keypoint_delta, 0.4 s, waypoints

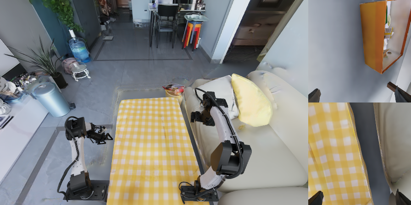R 301 661 458, 0 97 24, 99 3 -15, 91. L -390 1067 529, 64 77 6, 76 -64 8, 91. Camera 1275, 2 72 69, 100 -2 0

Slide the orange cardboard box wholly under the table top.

R500500500495499501504500499 L500503499504496500498503497
